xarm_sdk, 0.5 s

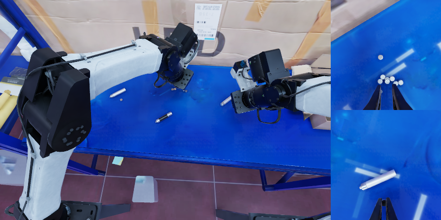R 369 -202 39, 40 13 -91, 30 -95 0, 8. L 447 -11 42, 35 -23 -91, -54 -84 0, 18. Camera 60 4 556, 46 6 -89, 6 -100 -4
right.set_servo_cartesian([368.6, -201.8, 39.0, 179.9, -25.1, 17.3])
right.set_gripper_position(72)
left.set_servo_cartesian([447.0, -11.1, 41.7, 179.7, -24.4, -32.4])
left.set_gripper_position(166)

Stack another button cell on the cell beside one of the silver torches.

right.set_servo_cartesian([364.6, -204.1, 10.7, 180.1, -24.3, 17.3])
right.set_gripper_position(40)
left.set_servo_cartesian([447.7, -14.5, 19.0, 179.8, -24.0, -32.2])
left.set_gripper_position(169)
